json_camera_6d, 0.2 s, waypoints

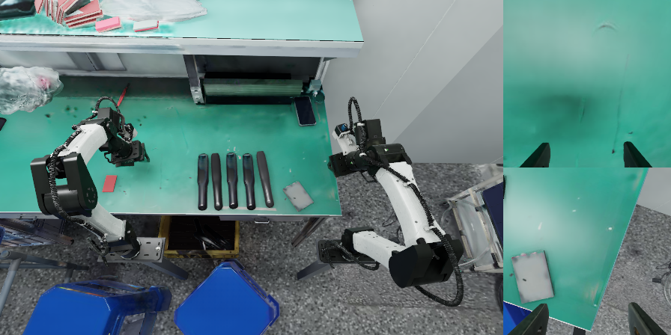R 284 -14 883, -16 5 99, 94 -29 16, 63. L -409 -23 993, 19 35 92, 97 -22 -11, 58. Camera 951, 2 -45 -89
{"right": {"position": [0.284, -0.014, 0.883], "rotation": [-0.292, -0.956, 0.003, 0.943, -0.288, 0.164], "gripper": 0.063}, "left": {"position": [-0.409, -0.023, 0.993], "rotation": [-0.162, -0.912, 0.377, 0.969, -0.219, -0.114], "gripper": 0.058}}

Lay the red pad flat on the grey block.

{"right": {"position": [0.284, -0.014, 0.883], "rotation": [-0.292, -0.956, 0.004, 0.943, -0.288, 0.165], "gripper": 0.064}, "left": {"position": [-0.469, -0.018, 0.984], "rotation": [-0.062, -0.994, 0.095, 0.987, -0.076, -0.143], "gripper": 0.059}}
